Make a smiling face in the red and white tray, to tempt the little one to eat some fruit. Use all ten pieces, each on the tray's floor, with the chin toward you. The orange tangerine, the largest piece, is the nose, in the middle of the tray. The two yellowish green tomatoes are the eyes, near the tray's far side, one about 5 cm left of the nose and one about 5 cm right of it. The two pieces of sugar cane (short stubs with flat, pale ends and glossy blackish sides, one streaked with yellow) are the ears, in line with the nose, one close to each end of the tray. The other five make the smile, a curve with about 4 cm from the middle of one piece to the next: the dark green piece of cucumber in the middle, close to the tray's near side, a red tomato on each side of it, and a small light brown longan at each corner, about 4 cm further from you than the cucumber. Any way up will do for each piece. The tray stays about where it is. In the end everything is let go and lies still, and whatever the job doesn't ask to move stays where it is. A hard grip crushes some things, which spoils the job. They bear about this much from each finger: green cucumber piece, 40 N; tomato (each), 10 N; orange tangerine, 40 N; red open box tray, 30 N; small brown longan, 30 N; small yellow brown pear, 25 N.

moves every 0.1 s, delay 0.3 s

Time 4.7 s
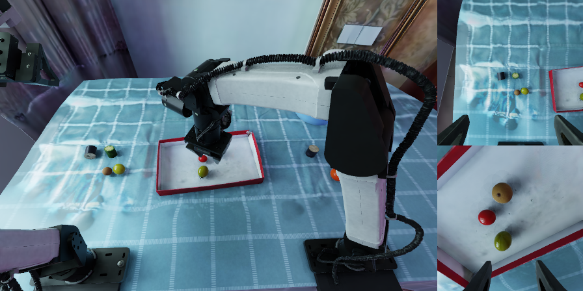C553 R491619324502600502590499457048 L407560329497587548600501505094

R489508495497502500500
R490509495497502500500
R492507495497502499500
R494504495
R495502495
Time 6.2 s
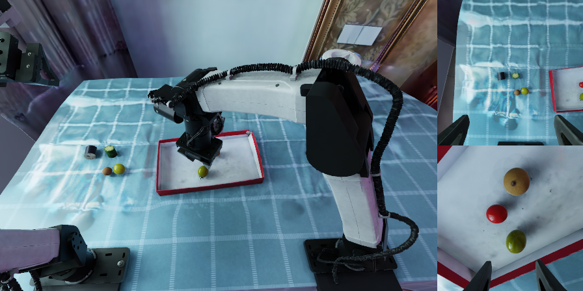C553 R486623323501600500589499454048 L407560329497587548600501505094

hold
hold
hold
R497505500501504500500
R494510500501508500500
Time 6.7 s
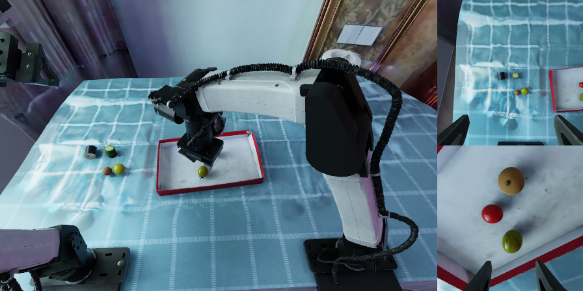C553 R487623323502600499589498454048 L407560329497587548600501505094

R494514500500511501500
R494517501500513501500
R495518503501510502500
R495520504502506502500
R497522503501503502500
R496523503501502502500
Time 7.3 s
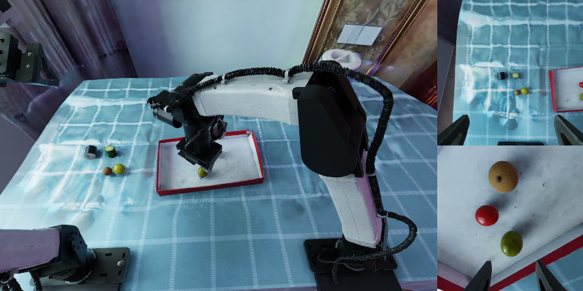C553 R486626322503600498583496445048 L407560329497587548600501505094

R498522502501501502500
R500522501502501503500
R500517501502501503495
R497511503502501503495
R493503505503500504495
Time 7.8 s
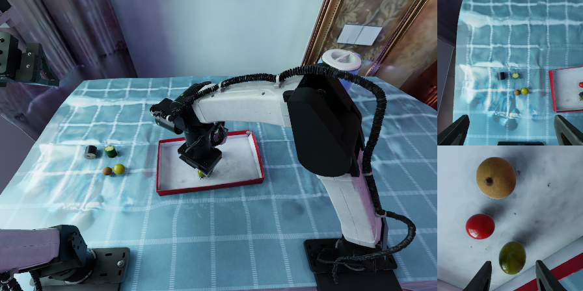C553 R488633321504600497582495443047 L407560329497587548600501505094

R494501505502500504495
R495502504502500503495
R495502504502500503495
R497501503502500502495
R499501502501500502495
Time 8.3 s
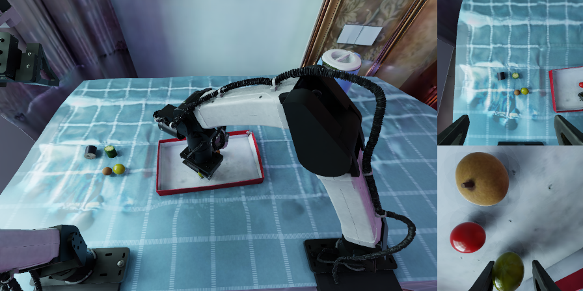C553 R487635321503600498582496442039 L407560329497587548600501505094

R500501500500500501495
R500499500500500501495
R500497501500500501495
R500497501500500500495
R500497501500500500495
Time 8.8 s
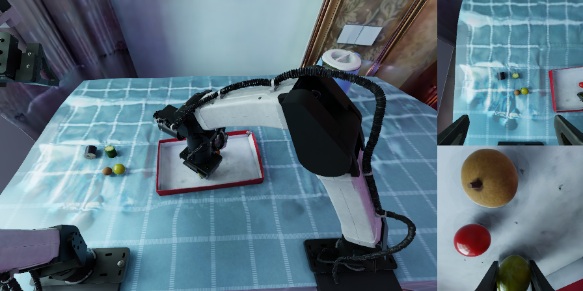C553 R487636322501600499582498442031 L407560329497587548600501505094

R500497501500500500495
R500497501500500500495
R500497501500500500495
R500497500500500500495
R500497500500500500495
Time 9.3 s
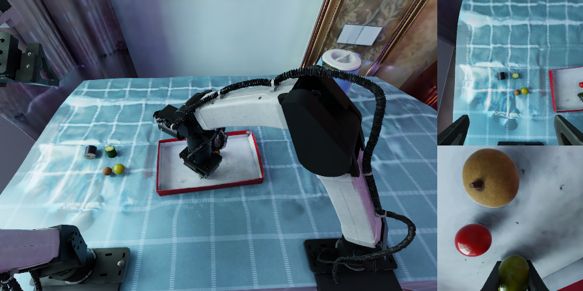C553 R487636322501600499582498442025 L407560329497587548600501505094

R500489500500500500509
R500481501
R501467501
R502455501
R510452509500496499500
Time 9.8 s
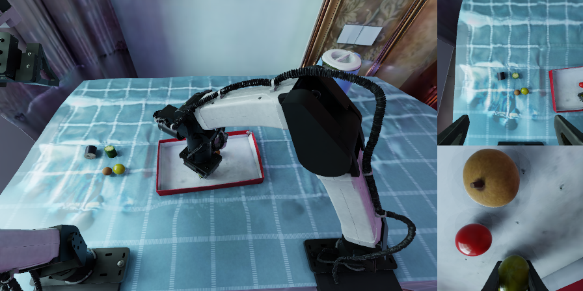C553 R486635322501600499582498442025 L407560329497587548600501505094

R518452517500493499500
R528464527499490499500
R533476533499489498500
R532484533499488498500
R524488524499489498500
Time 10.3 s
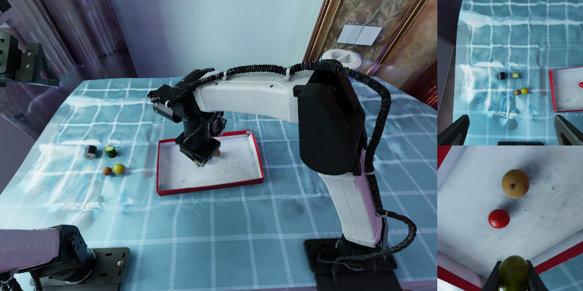C553 R488621330499600500584500446025 L407560329497587548600501505094

R518494519500489499500
R515502516499490498500
R514506515499491498500
R512508514499492498500
R511509513499494498500
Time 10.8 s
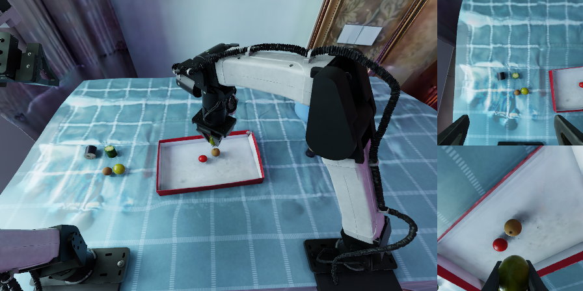C553 R496618339499600500588501453025 L407560329497587548600501505094

R508510511499494498500
R506511510499495498500
R505512510499496498500
R505513510499496498500
R505513511499496498500
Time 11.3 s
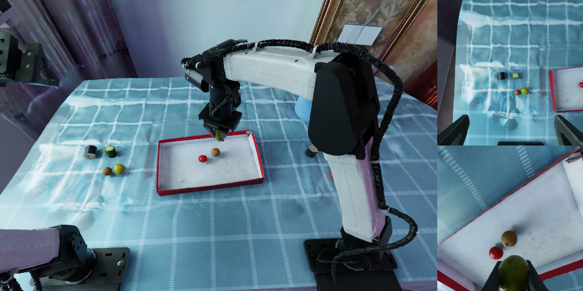C553 R500618344499600500591501459025 L407560329497587548600501505094

R504512510499497499500
R502511508
R500510505
R499510504
R499510504
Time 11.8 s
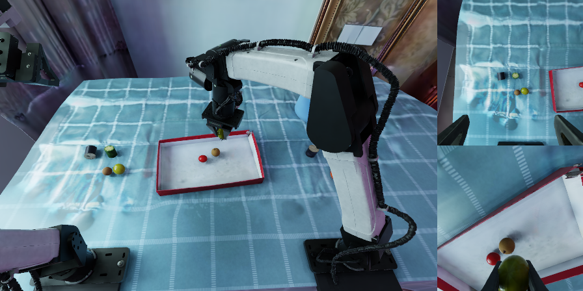C553 R501619346500600499592500461025 L407560329497587548600501505094

R499510504
R499508504
R499505504
R498500503
R498499503
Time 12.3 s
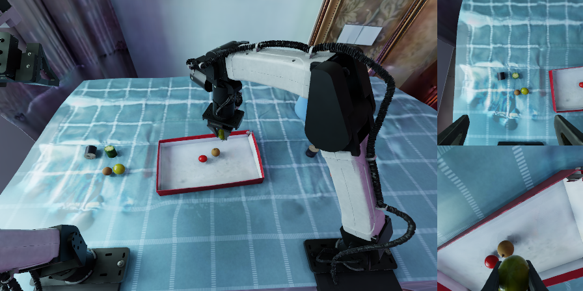C553 R502622346501600498593498462025 L407560329497587548600501505094

R498499502
hold
hold
hold
hold
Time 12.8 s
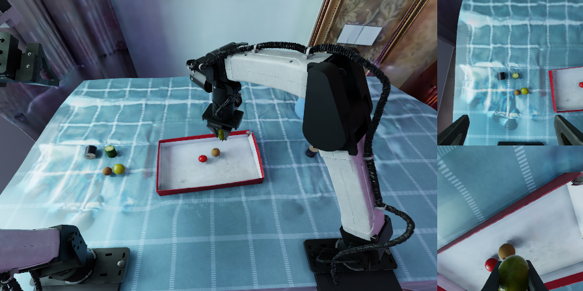C553 R501621347500600499593499462025 L407560329497587548600501505094

R499506503
R497512506
R497516505
R498517503
R499516501
R501518499
R503523497
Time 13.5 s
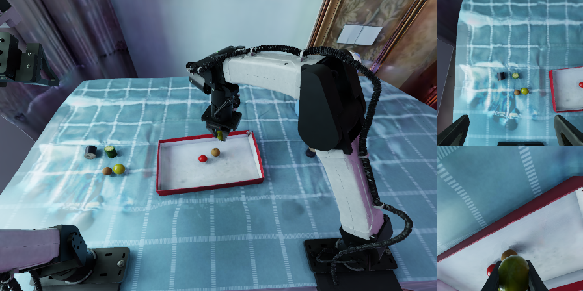C553 R500625349500600499593499462025 L407560329497587548600501505094

R504524496
R505525495
R507524493
R506518494
R505511495
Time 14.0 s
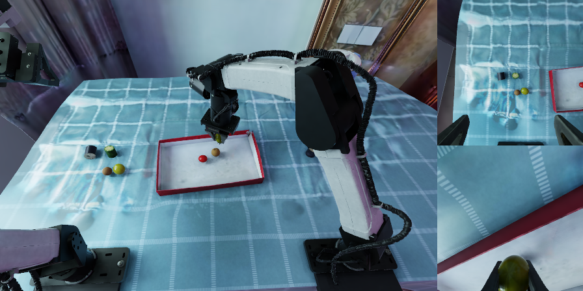C553 R500631349499600500593500462025 L407560329497587548600501505094

R503505497
R504504496
R505504495
R505504495
R504502496
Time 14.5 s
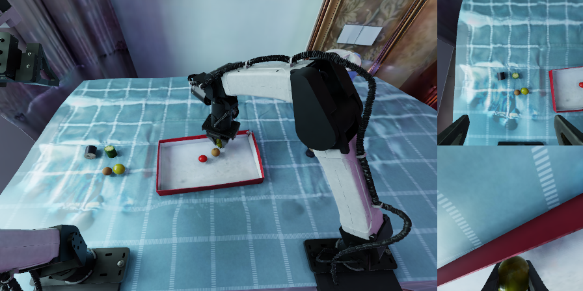C553 R500634349499600500593501462025 L407560329497587548600501505094

R502499498
R501498499
R501498499
R500497500500500500523
R500495500500500500523
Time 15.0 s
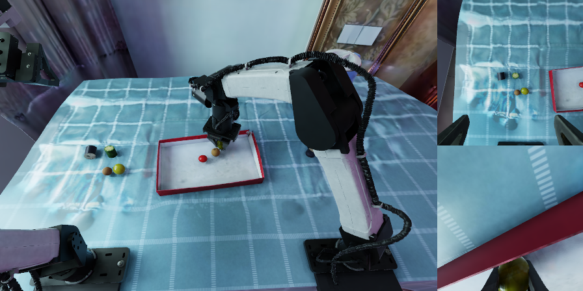C553 R501636348501600498593499462025 L407560329497587548600501505094

R500488500500500500512
R500480500
R499467500
R499454499
R498454495500496500500
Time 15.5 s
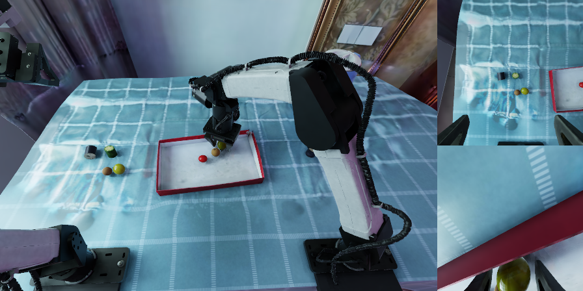C553 R501636348501600498593498462047 L407560329497587548600501505094

R499459489500492499500
R497469483499488499500
R495474482500487499500
R491477482501487500500
R492478486501490501500
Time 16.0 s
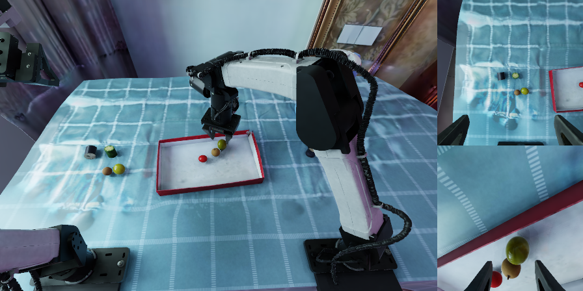C553 R500627348501600498594498466047 L407560329497587548600501505094

R494480489501491501500
R495482490501492501500
R494484488501491501500
R493485486501490501500
R493486486501491501500
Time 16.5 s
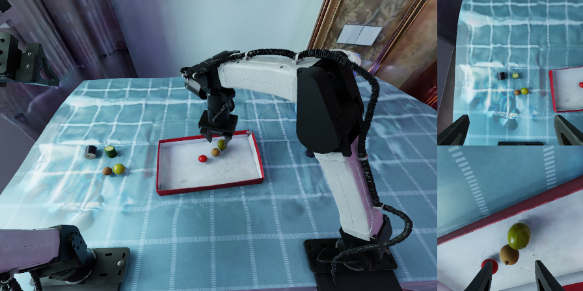C553 R498626345501600497597498477047 L407560329497587548600501505094

R495486489501493501500
R497486492501496501500
R498486494501497501500
R498486494
R498486494
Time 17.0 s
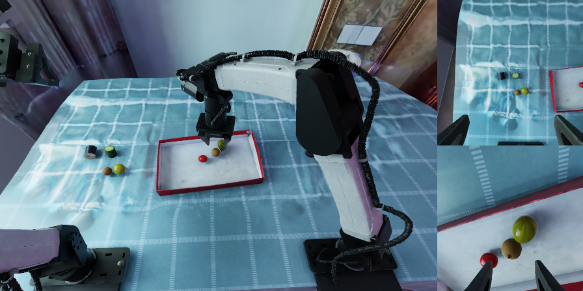C553 R497625343502600497599498485047 L407560329497587548600501505094

R498486494
R498487494
R499491495
R501496497
hold
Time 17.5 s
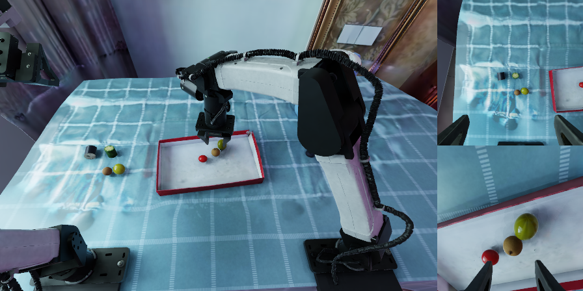C553 R496622342500600499599500487047 L407560329497587548600501505094

hold
hold
hold
hold
R497506502501500500495
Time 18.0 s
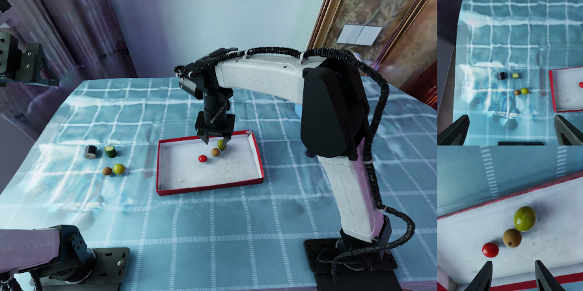C553 R496622341501600498599499487047 L407560329497587548600501505094

R495511502501500500495
R495516502
R495521502
R496526502
R496529503
R495530504
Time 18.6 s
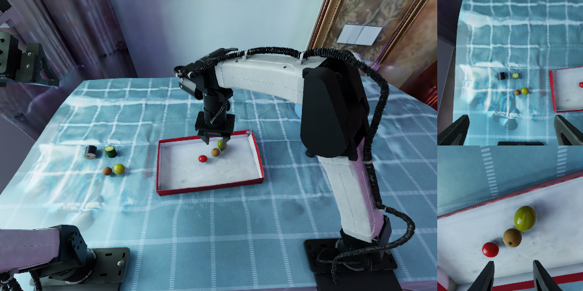C553 R496622340501600498599499488043 L407560329497587548600501505094

R494530505
R496532503
R498534501
R499529501
R497522502
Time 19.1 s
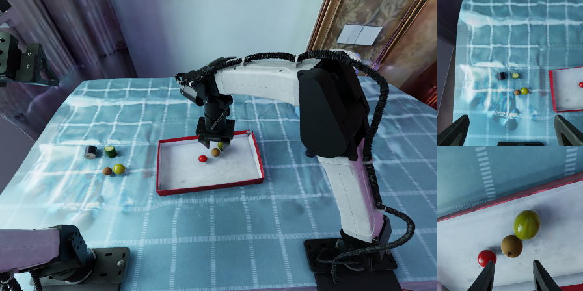C553 R496628340501600498599499488043 L407560329497587548600501505094

R495517504
R495515504
R496515502500501500495
R497515502500501500495
R498515501500501499494
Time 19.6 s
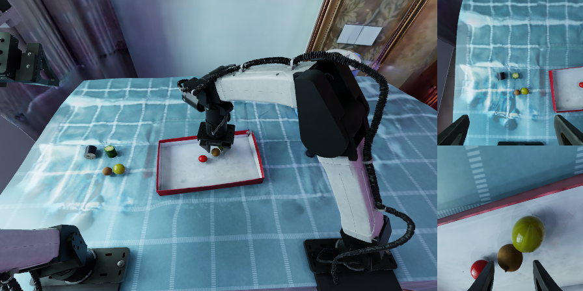C553 R497631340501600498599499488043 L407560329497587548600501505094

R499514500499501499494
R500512499499501499494
R501507500499501499494
R501502500500501499494
R500499500500500500494
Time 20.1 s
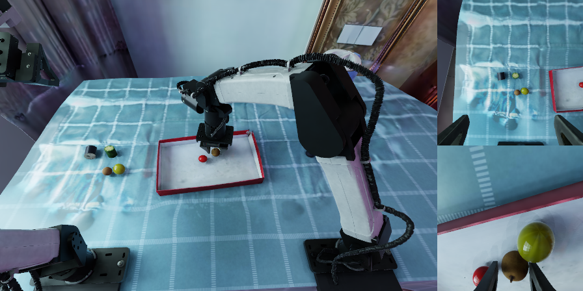C553 R496634340500600499599500488032 L407560329497587548600501505094

R500499501500500500494
R500499501500500500495
R500499501500500500495
R500490501500500500507 L501513504496500500495
R500482501 L502526508492500500495
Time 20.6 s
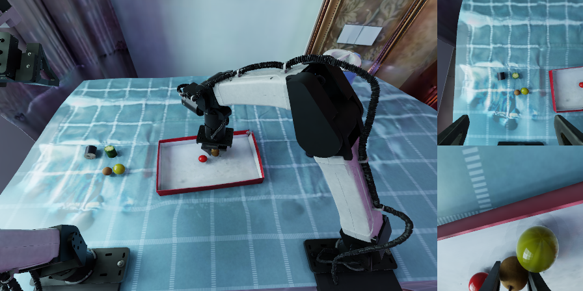C553 R496635340501600498599499487028 L407560329497587548600501505094

R501471500 L503539511489500499494
R503463498 L503545514488499499494
R505461496 L501542514490498500494
R509463493 L500540514491498501494
R513465490 L500541514491498502494
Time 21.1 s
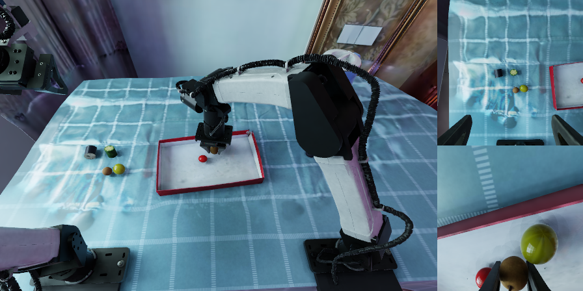C553 R495632341500600499599500487028 L409570331500592539600499503085

R515466488 L500543514490498501494
R517466487 L500545513490498501494
R520469485 L499545512490498501494
R522474484 L500545510490498502494
R520479486 L500545509490498502494
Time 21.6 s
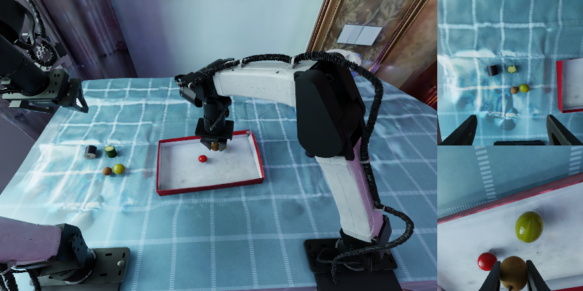C553 R497626339501600498599499487028 L410588336501597524600498503073

R519481488 L500546508490498502494
R517482490502500502500 L500546506490498501494
R512482494503500503500 L500538504492498501494
R508483497504500504500 L500533503493499501494
R507485499504500505500 L500528502494499502494
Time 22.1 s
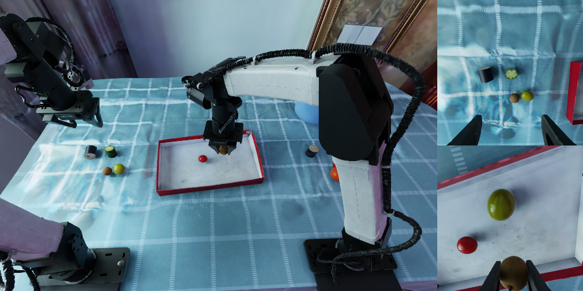C553 R504624333505600495599495487028 L411604339501599513600498504063

R507486499504500504500 L500527500493499502494
R505485500504500504500 L500526498493499502495
R503485501505499505500 L500522496493499501500
R504485502504500505500 L500519495494499501500
R504484502504500504500 L500517495494499501500
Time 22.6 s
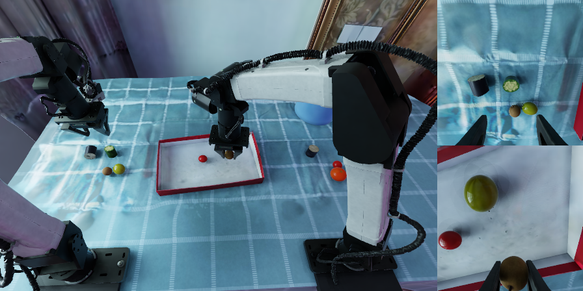C553 R507625330505600495599495487028 L411614342502600507600498504053

R502484502504500504500 L500516494493499501500
R503484502504499504500 L500516493493499502500
R504485501504499504500 L500516493493499502500
R504484502504500504500 L500513493494499502500
R502483502504500504500 L500511492495499501500
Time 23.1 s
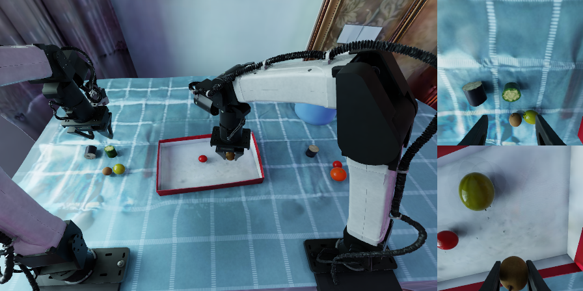C553 R508626330504600495599495487028 L411619343502600505600498504052

R501483503504500504500 L500509492495499501500
R501483503504499504500 L500508491495499501500
R502483503504500504500 L500507491495499501500
R502483503504500504500 L500507491495499501500
R501485503503500503500 L500506492495499501500
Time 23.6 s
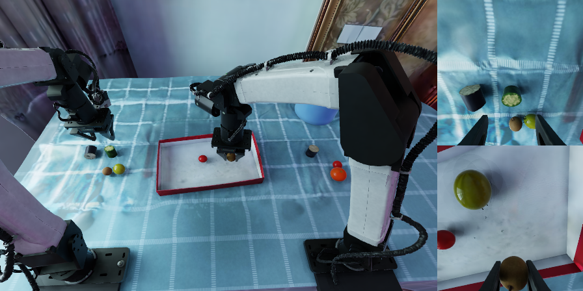C553 R508626329504600495599496487028 L411620343501600504600498504052

R501491503 L500504493496500501500
R502498502 L501502494497500501500
R502501501 L501501495
L500500495
L500500496
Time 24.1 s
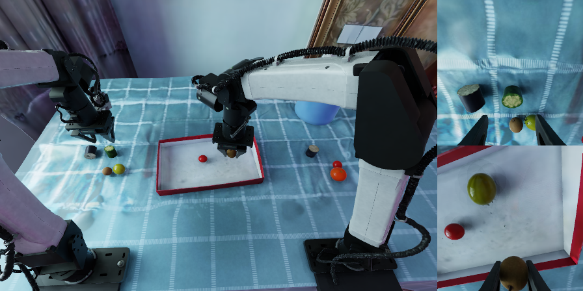C553 R508621330500600499599499487028 L411622342500600502600500505052

L500500496
L500499498
L500500498
hold
hold
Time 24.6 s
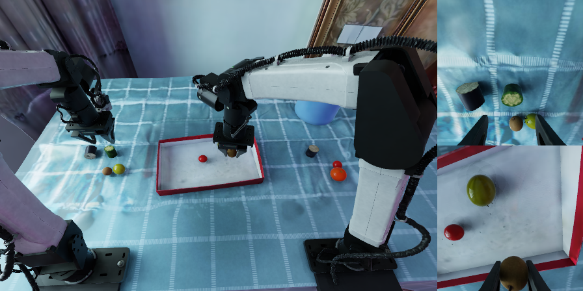C553 R508621330500600499599500487028 L411622341500600500600500505052

hold
R499506503 L501505501
R498511506 L503510503
R498516506 L503514503
R497521505 L502517506
R497526504 L501517509503500500500
R498529502 L500517512504500500500
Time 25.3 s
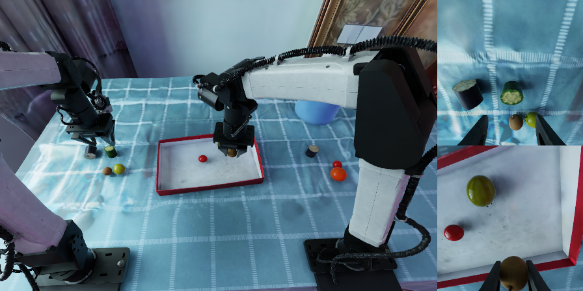C553 R508622331500600499599500487028 L411624339500600497600500505052

R499530501 L500517513505500500500
R498530501 L500517512505500500500
R500529500 L500517510506500500500
R502530499 L500517508506500500500
R501524499 L500512509506500500500
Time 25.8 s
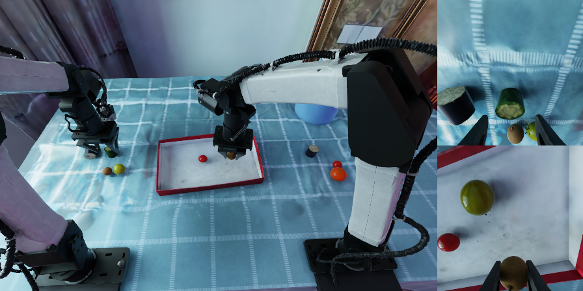C553 R508628331500600499599500487028 L412632338501600495600500505052

R500519500 L499506512506500500500
R498514502 L499502515506500500500
R499513501 L499501513505500500500
R500513500 L499501512504500500495
R501513499 L499501511504500500495
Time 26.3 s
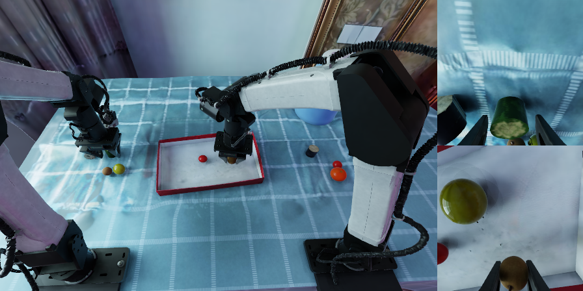C553 R508631331500600499599500487028 L412635337501600496600500505052

R501512499 L499500510504500500493
R501508499 L500499509504500500493
R500503500 L500498507503500500493
L500498504502500500493
L500498502501500500493
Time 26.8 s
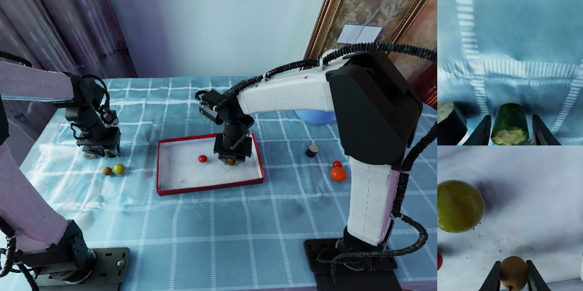C553 R508635331501600498599499487028 L411636339500600499600500505041

L501499501500500500493
L501498501500500500493
L500498501500500500493
L500498501500500500493
L501499501500500500495
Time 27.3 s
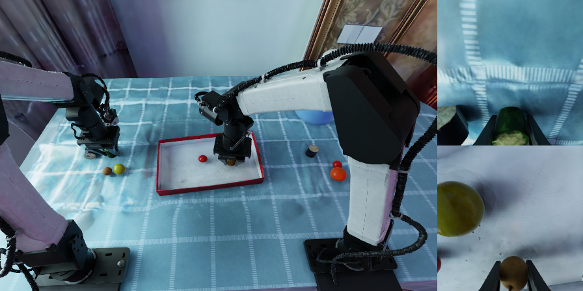C553 R508635331501600498599499487028 L411636340500600500600500505031

L501499500500500500495
R500498500500500500519 L501491499500500500506
R500497500500500500519 L501483499
R500490500500500500512 L502469498
R500483500 L503457496
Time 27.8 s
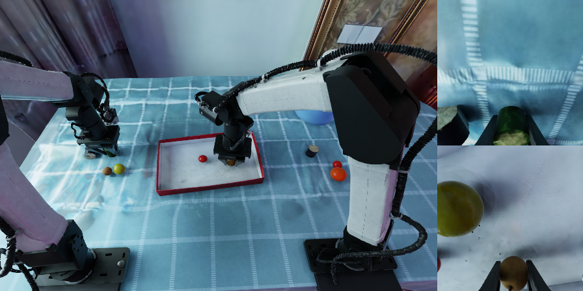C553 R508635331501600498599499487040 L411635341500600501600500505030

R500483500 L503462493
R501469500 L514462488499502500500
R501456501 L524465481497504499500
R512450501 L536470478497506499500
R525448500 L540473479498507500500
